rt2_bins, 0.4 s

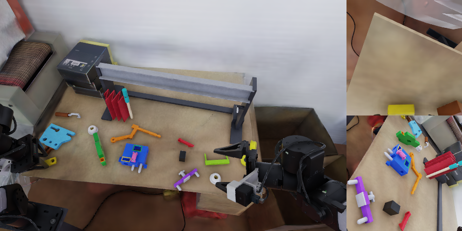R 178 -122 145, 12 93 -35, 63 20 75, 92. L 160 425 22, 16 -21 -96, 85 53 3, 40. Camera -49 -39 673, 57 10 -81, 17 -99 0

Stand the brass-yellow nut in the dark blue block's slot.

0 128 128 128 128 128 128 0 127 127 128 128 128 128 143
